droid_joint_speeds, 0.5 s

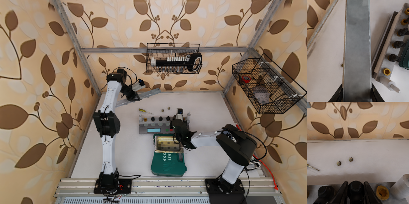R joints 46 102 44 35 45 17, 386 -77 136, 96 -2 -28, -2 -100 -1, 27. L joints -4 132 144 -85 30 56, 482 186 223, 22 -52 -82, -91 -42 3, 38. Camera -144 71 879, 67 1 -75, 0 -100 -1

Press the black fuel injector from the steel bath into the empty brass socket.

[-0.01, 0.08, -0.02, 0.08, 0.00, 0.00, 1.00, 0.00, 0.00, 0.00, 0.00, 0.00, 0.00, 1.00]
